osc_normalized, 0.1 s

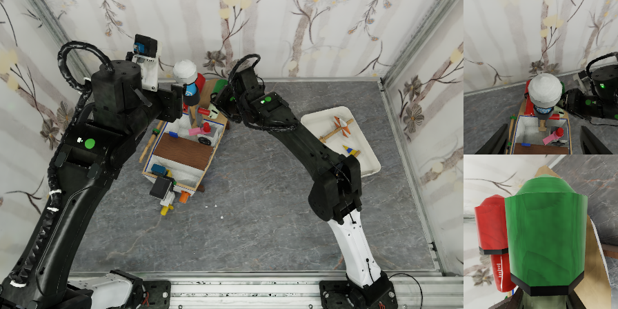R 525 78 155, 52 55 -65, -21 -66 -72, 37. L 405 175 390, 86 -26 -43, -29 -96 -1, 72. Camera 2 36 858, 45 0 -89, 0 -100 0

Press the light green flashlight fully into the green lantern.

[0.000, 0.000, 0.000, 0.000, 0.000, 0.000, 1.00, 0.000, 0.000, 0.000, 0.000, 0.000, 0.000, -0.43]
